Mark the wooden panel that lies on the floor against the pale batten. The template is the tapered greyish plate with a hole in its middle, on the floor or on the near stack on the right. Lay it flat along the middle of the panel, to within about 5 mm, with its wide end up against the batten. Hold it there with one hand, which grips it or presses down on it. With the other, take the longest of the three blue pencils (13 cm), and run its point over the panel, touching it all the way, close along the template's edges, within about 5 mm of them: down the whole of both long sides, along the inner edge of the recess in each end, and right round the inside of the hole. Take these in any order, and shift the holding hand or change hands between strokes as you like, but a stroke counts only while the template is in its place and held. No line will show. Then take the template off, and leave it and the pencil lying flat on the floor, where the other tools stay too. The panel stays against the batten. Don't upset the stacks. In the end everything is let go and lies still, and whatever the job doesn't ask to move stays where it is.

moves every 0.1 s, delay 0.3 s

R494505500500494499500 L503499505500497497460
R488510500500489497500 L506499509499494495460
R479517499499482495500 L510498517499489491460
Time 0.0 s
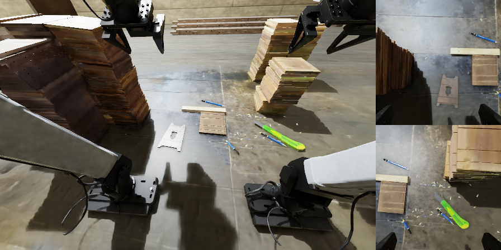C547 R576528342501588547600501495095 L467525347506588547600499491095

R472518498500476494500 L514495522499485488469
R471517498502474493500 L516491525500482485479
R472517499503473493500 L516490525501481484494
R471517500503472493500 L517491525500480484500
R471517501502471493500 L517492524500480484500
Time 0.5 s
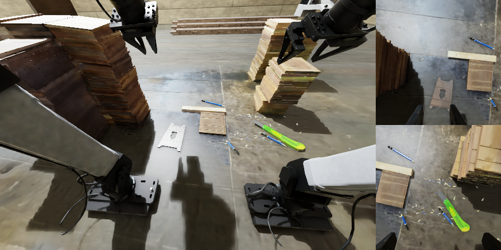C547 R570534342497590544599498512095 L469526352507589546600492501028

R470518501502471493500 L518493525499480483500
R469518500502471494500 L518494524499481483500
R469518499502471494500 L518495524498481483500
R469517499502472494500 L518496524498481484500
R469517499502472494500 L518497524498481484500
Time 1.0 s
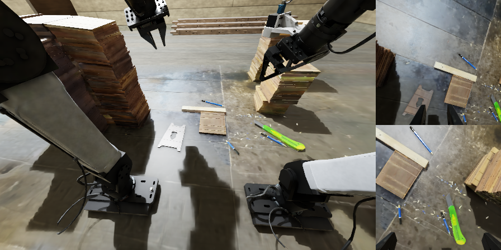C547 R559543341491591541589489544095 L474525362511588547594476524025

R469518498502472494500 L518498523498481484500
R470519498501472494500 L519498523497481483500
R470519499501472494500 L519498523497481483500
R469520499500472494500 L519500523497481483500
R469521498499472493500 L519502522496481484500
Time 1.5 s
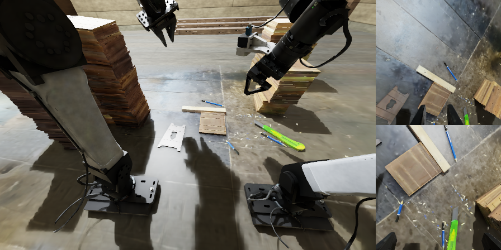C547 R547551341484592536567483572095 L480526372515587547580461545025

R469521497499472493500 L519502522496481484500
R469521497499472493500 L520502523496481484500
R470521497499472493500 L519504522496481484500
R470520496499472492500 L519504522495482484500
R470520496499472492500 L519505522495482484500
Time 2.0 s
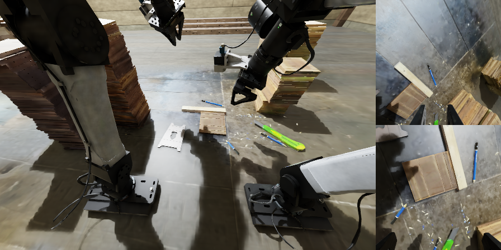C547 R535558341480593530537479591095 L486528381520586547559451564025

R470519495499472492500 L519504522495482483500
R470517496499473493500 L514504513496487488500
R469514497500473493500 L510501506498492492500
R468511499501472493500 L506498501499496496500
R468510500501472494500 L505497500500498497500
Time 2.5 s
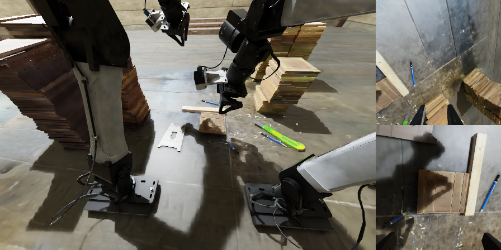C547 R523566340479595522505479598095 L491531390524584548536446576025

R468511499500472493500 L504497500
R469512497500472493500 L504498499
R469513496499472493500 L504498499
R470513495499472493500 L503499500
R471513496499472492500
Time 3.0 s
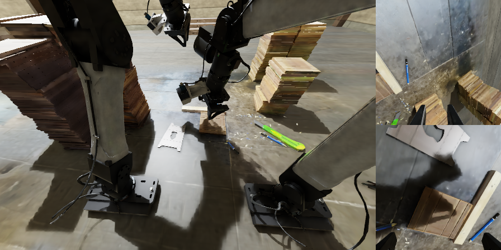C547 R509573340482597514467481592095 L493531392526584548527446579025

R472514494498472492500
R473516493498472491500
R475517492497471490500 L499502500
R476519491497471490500 L499502500
R478519490497471490500 L499502500
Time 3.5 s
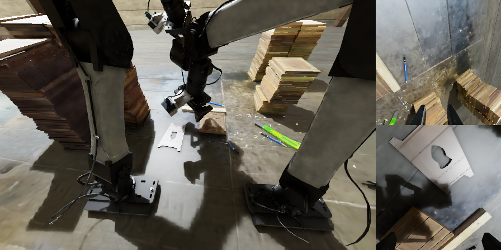C547 R495579340485598509437483575095 L494530391527583549527445579025

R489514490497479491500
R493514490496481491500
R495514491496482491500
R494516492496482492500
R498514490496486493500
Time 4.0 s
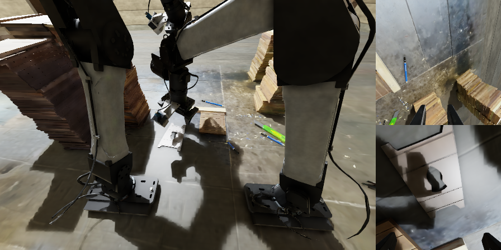C547 R484586340490599506416488553095 L494531392527583549527445579025

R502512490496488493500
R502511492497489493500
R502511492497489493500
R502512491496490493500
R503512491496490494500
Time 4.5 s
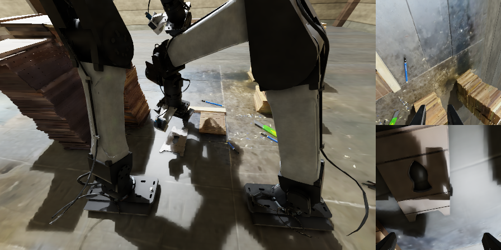C547 R481590340494600504408493539095 L494531392527583549527445579025

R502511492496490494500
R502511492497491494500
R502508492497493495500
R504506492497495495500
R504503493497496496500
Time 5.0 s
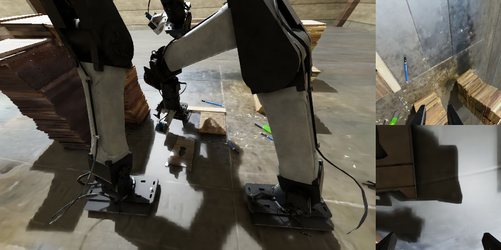C547 R479594340497600503404496528095 L494531391526583548527445579025

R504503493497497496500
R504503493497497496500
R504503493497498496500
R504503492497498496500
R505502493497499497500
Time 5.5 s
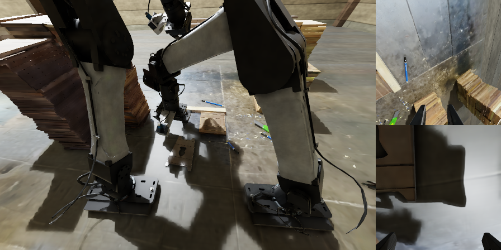C547 R479595340498600503403497525095 L494531391527583548527445579025

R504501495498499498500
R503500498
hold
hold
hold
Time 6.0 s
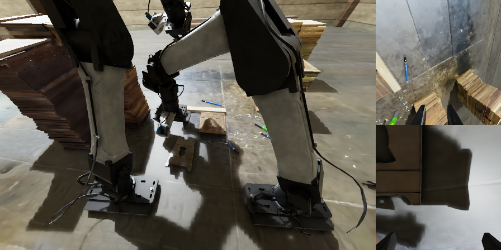C547 R480596338500600501403500523095 L494531391527583548527445579025

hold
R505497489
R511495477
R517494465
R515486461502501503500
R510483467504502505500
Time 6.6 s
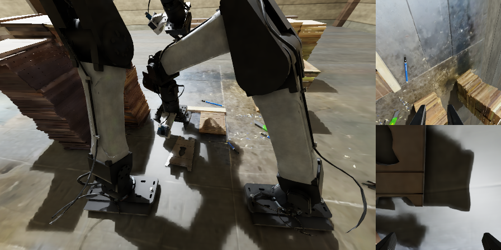C547 R481597336502600499403502522095 L494531391527583548527445579025

R508489472504503506500
R507496476503504505500
R505500481503504504500
R500504490503503504500
R497507497503503505500
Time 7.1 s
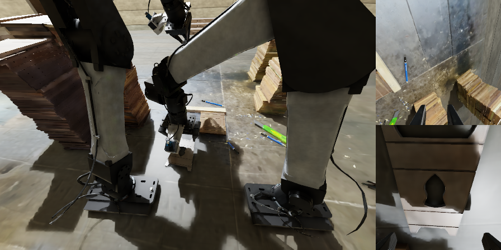C547 R489596321505600498402505519095 L494531391527583548527445579025

R496508501503503505500
R496508502503503504500
R496507502502503504500
R497508502502503503500
R498509500501502502500
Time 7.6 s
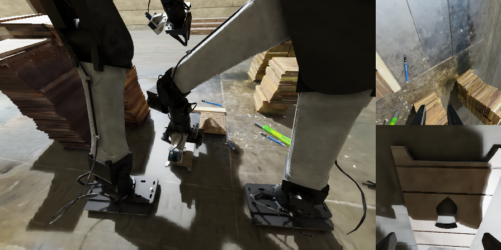C547 R491600316504600499402504520095 L494531391527583548527445579025

R499511500501502502500
R500511499
R501509499
R500507499
R500505500
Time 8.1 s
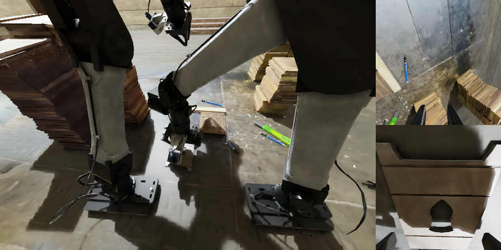C547 R490601317501600500402501521095 L494531391527583548527445579025

R500505499
R501504499
R501504499
R501504498
R501502499
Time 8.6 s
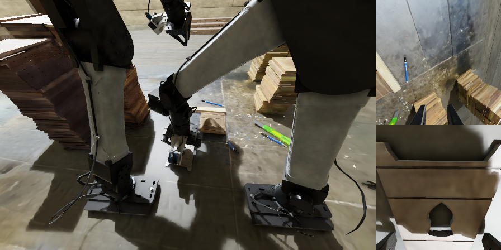C547 R490603317501600501402501521095 L494531391527583548527445579025

hold
hold
hold
R499500500500500500482
R500500499500500500482
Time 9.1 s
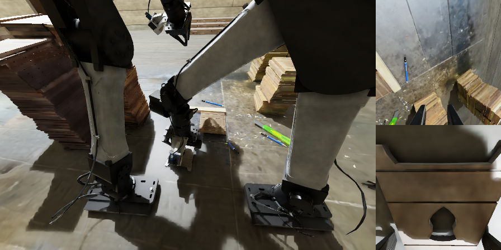C547 R490604317501600501402501522095 L494531391527583548527445579025

R500500499500500500490
hold
hold
hold
R500488500500503500506
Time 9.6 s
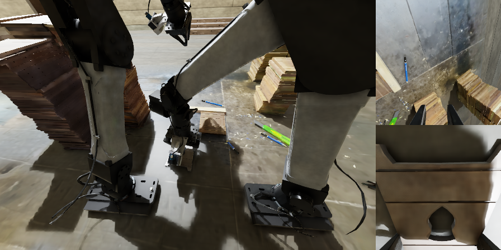C547 R490604317501600501403500523081 L494531391527583548527445579025

R500476500500506500500
R501473500500511500500
R500472503500515501500
R500472505501520502500
R501472506501525502500
R503473508502528502500
R504473509502529502500
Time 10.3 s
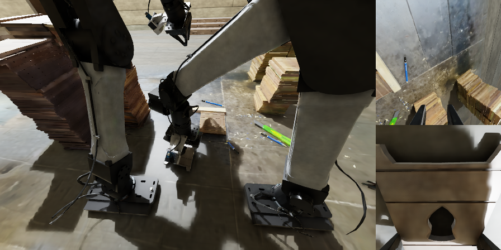C547 R491601316503600499405503532081 L494531391526583548527445579025

R506476512502530503500
R507478515502530503500
R508480516502530503500
R508481515502530503500
R508482515502530503500
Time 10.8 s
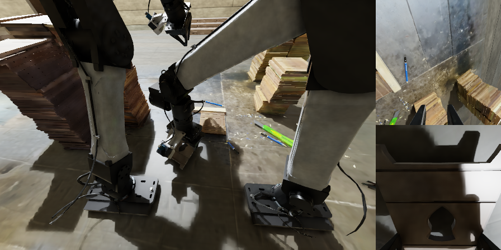C547 R493597317504600499418504557081 L494531391526583548527445579025

R508483515503530503500
R509485515503530503500
R509486514502530503500
R511487514502530502500
R511488513502530502500
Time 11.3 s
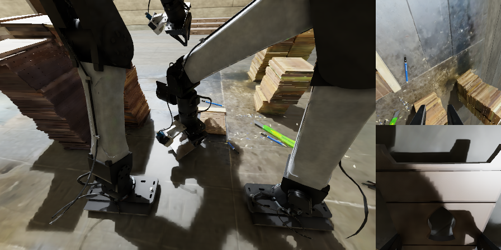C547 R497595321504600499446503584081 L494531391526583548527445579025

R512488512502530502500
R512489512502530502500
R512489512502530502500
R512489513502530502500
R512489513502530502500
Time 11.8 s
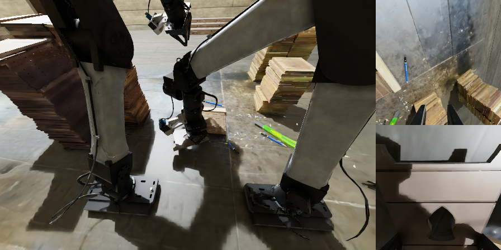C547 R501595325504600498479502598081 L494531391526583548527445579025

R512489513502530502500
R512489512502530502500
R512489512503530502500
R512488512503530502500
R511488513503530502500
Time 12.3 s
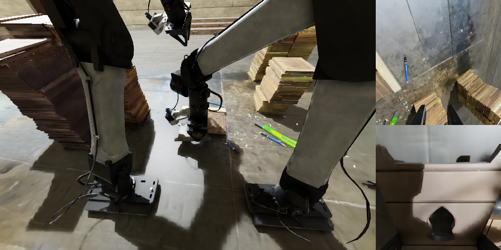C547 R505595329504600498514502599081 L494531391526583548527445579025

R511488514503530502500
R511489514503530502500
R511489514503531502500
R511489514503531502500
R511489514503530502500
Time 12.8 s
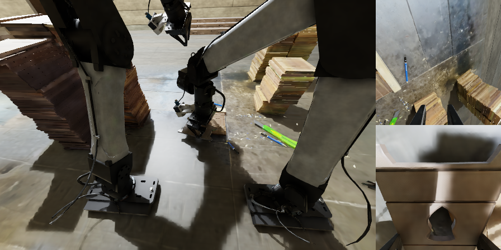C547 R510595332504600497548501588081 L494531391526583548527445579025

R511489514503530502500
R511489515503530502500
R511489515503530502500
R510490515503530502500
R510490515503530502500
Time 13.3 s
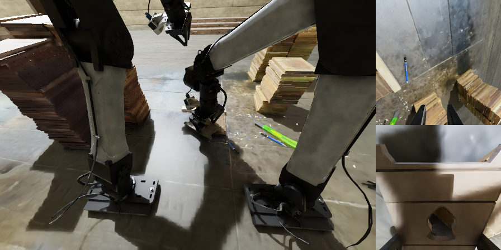C547 R514595336504600496576499565081 L494531391526583548527445579025

R509491516504530502500
R510492517504530502500
R509494517504530502500
R508497517504530502500
R506501516504530501500
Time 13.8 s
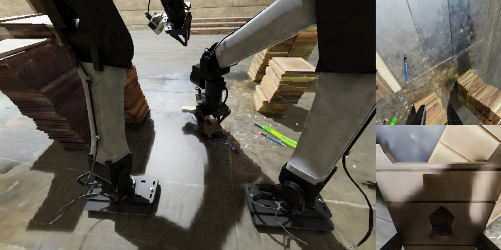C547 R519595338504600496594498535081 L494531391526583548527445579025

R505504515504529501500
R503504512503522501500
R503506510502515501500
R502507508502510501500
R502508508502507501500
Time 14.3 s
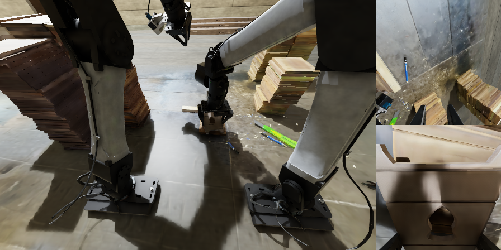C547 R521595341502600496600498504081 L494531391526583548527445579025

R503509507502506500500
R502508508503505501500
R502506509503504501500
R502503509503503501500
R502500510503502501500
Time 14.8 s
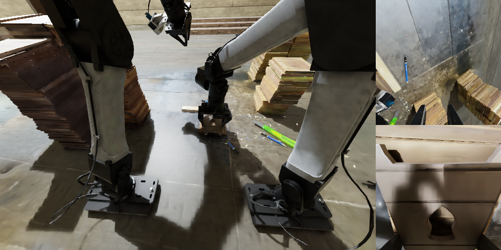C547 R521599341502600496600498491081 L494531391526583548527445579025

R502499509503502500500
R503499508
R503499508
R503499507
R502499505
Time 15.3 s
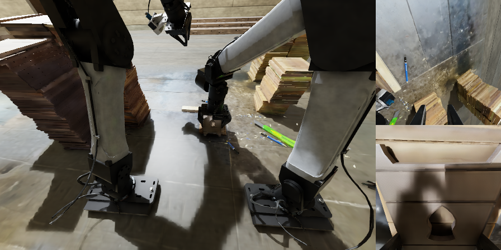C547 R521600341501600496599499490081 L494531391526583548527445579025

R501499504
R500499503
R500499502
R500499502
R500499502
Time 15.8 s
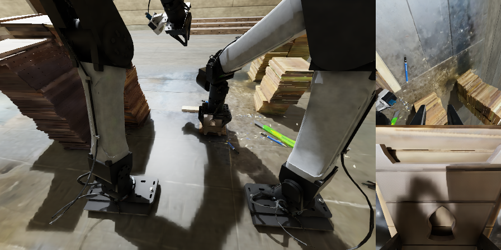C547 R521600343501600498599499488081 L494531391526583548527445579025

R499499502
R499499501
R499499501
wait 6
R500499502
R501499503500501500500
R502500504
R503502503
R503505503
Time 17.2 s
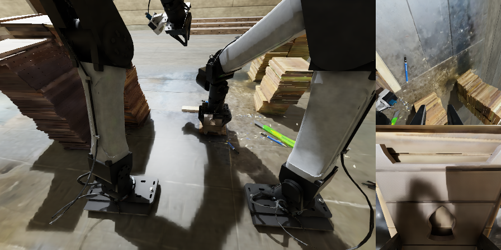C547 R521600344501600499599499488081 L494531391526583548527445579025

R502506504
R501505503
R501502502
hold
hold
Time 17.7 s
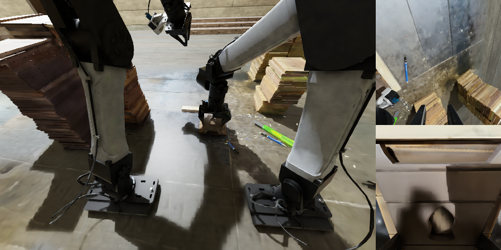C547 R522601345501600498599499487081 L494531391526583548527445579025

hold
R502492497
R502483494
R502487495
R501491496
R501495497
R501497499
R501499500
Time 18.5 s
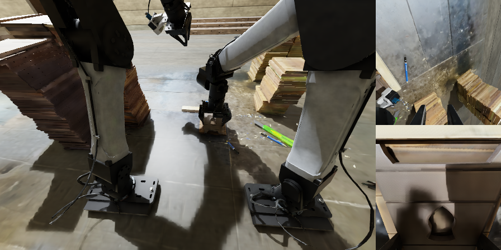C547 R522600345502600497599498487081 L494531391526583548527445579025

R501500502
R501501503
R501502502
R500503501
R500503501
R501503501
R500502501
R501502501
R501502501
R500502501
R500502501
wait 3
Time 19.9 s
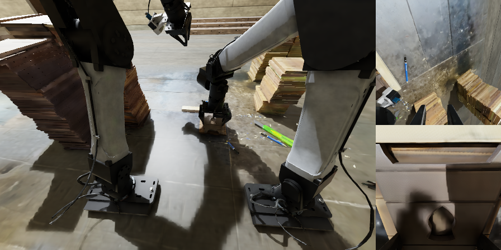C547 R522601345501600498599498487081 L494531391526583548527445579025

hold
R501501500500500500515
R501502500500500500515
R501487499503500500510
R501472495505500498500
R501471494505500498500
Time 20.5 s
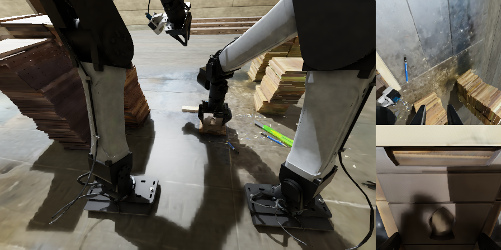C547 R522601347501600499599499487090 L494531391526583548527445579025

R501472492508500499500 L506510502498501500500
R500480490510500498500 L512519503496501501500
R499487487513500498500 L519532505493502501500
R498488490516501498500 L526542507492503502500
R496487495517501499500 L525541508492502501500
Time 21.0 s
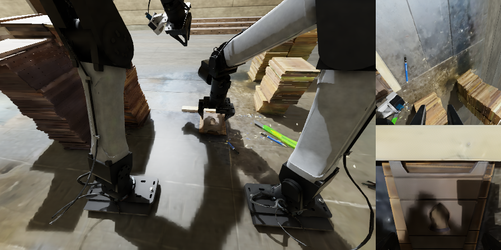C547 R523595348501600507599499488094 L494531391526584548527446579025

R495487500519502500500 L525540506492502501500
R496488501521502500500 L524538506492501500500
R496490501520502500500 L523534505493501500500
R496489502521502500500 L524534503494501500500
R495489504522502501500 L525533502494502500500
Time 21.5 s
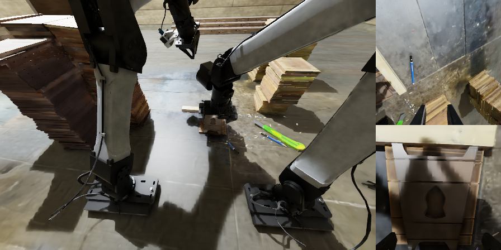C547 R524594343505597523599497490094 L502545393525589539532455583025

R495490503520502501500 L523529502495501500500
R495489503521502502500 L523536501494501500500
R494489504523503502500 L524539499493501500500
R495489503521503502500 L522534499494501500500
R495488504522503502500 L522538496492501501500
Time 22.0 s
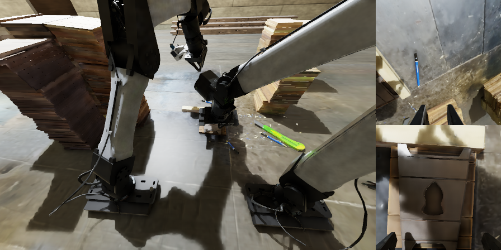C547 R524595341507591541600496492094 L509558394524592531536462585025

R495487506523503503500 L522542494492501502500
R495487504522502503500 L520536495493501501500
R494487504523502503500 L520536493493501501500
R493485505523502504500 L518535494493500501500
R493486505522502504500 L517534495494500501500
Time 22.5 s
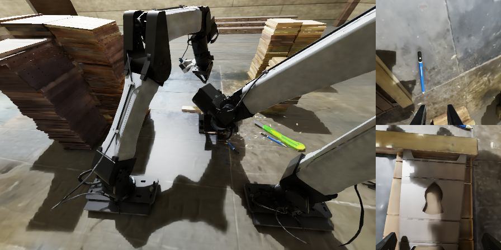C547 R524596340509580559600494492094 L516572393523595522539470587025

R494485506517503505500 L513524496496500500500
R494486505515503505500 L510520496496500500500
R495489503514502504500 L508518497497499500500
R497494500512501502500 L506522497496499501500
R497495500510501502500 L506523496495499501500
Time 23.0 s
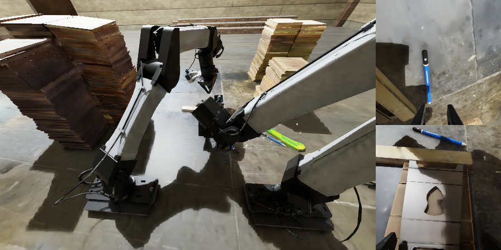C547 R524595340509565575600495492094 L522586391521597514542478588025

R496493501509501502500 L505521495495499501500
R495492501509501502500 L505517496496499501500
R496494500508500502500 L505513497497499500500
R497495499507500501500 L506512497
R498495499507500501500 L506513497497499500500
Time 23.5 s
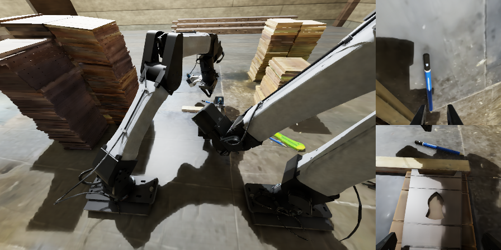C547 R524595340509557581600497491094 L523591391520597512542481589025

R497494499506500501500 L505513496497499501500
R497495499504500502500 L504513495496499501500
R497495499503500502500 L503509495497499501500
R497496499 L503505496
R497496498 L503504496
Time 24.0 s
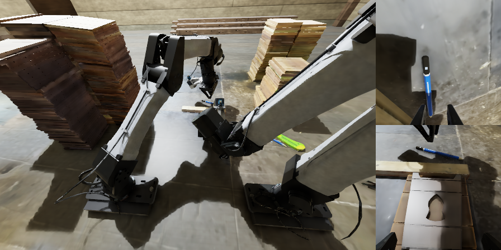C547 R524594340509552585600497491094 L524594391520597511542482589025

R498497498 L503504496
R499498499 L502504496
L500504496
L499503497
hold
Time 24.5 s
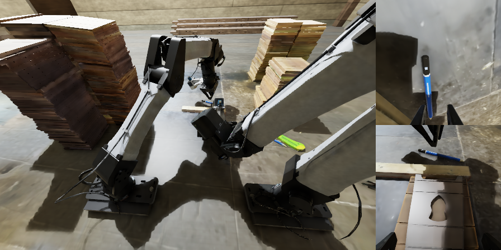C547 R523594340509550586600498491094 L525595390520597511542482589025

hold
hold
hold
hold
hold
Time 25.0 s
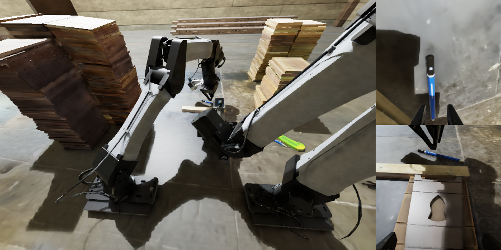C547 R523594340509550586600498491094 L525596389519598509541484590025

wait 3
L502505499499500500500
L504510497
L505513495498500501500
L504512495
L503514495
L502513497498500501500
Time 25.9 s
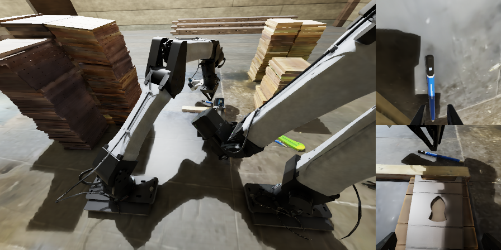C547 R523593340509550586600499491094 L525596389519598509541484590025

L500513499
L500515498
L500514499498500501500
L501510500
L500508499
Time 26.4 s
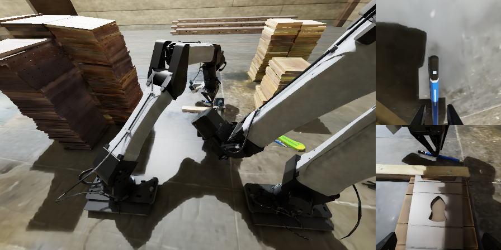C547 R523593340509550586600499491094 L526600388518598507542486590025

L500505499
L499505498
L499505498
L499505498
L499505498
